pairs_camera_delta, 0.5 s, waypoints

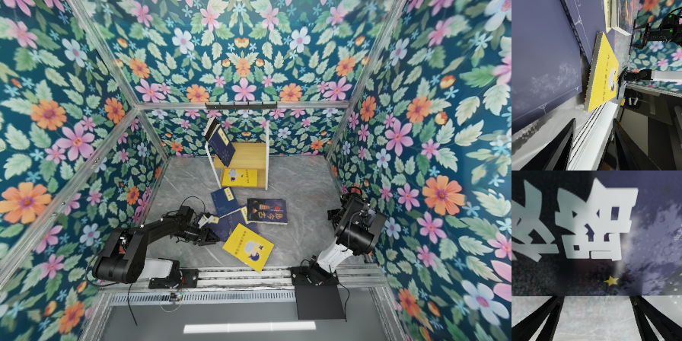R 407 297 893, -5 64 77, 8 77 -64, 89. L -191 331 804, 86 41 30, 49 -50 -71, 51. Camera 891, 0 -64 -77

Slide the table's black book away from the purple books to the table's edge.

R: position x=+21 y=-4 z=+0 rotation rx=+0.1 ry=+2.7 rz=+0.0 grip=+1 | L: position x=+1 y=+3 z=-8 rotation rx=-0.9 ry=+3.5 rz=-1.8 grip=+1
